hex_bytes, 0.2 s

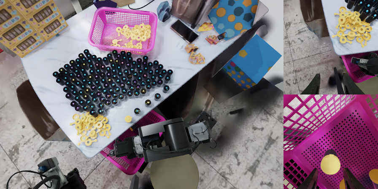R -61 894 -16, -24 97 -8, -28 0 96, 46. L -242 590 -97, -25 87 41, 85 -1 53, 40. Camera 762, 1 95 31, 100 -1 0

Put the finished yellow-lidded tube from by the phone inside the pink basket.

90A80A5B77F68357F5811800800800800800800922
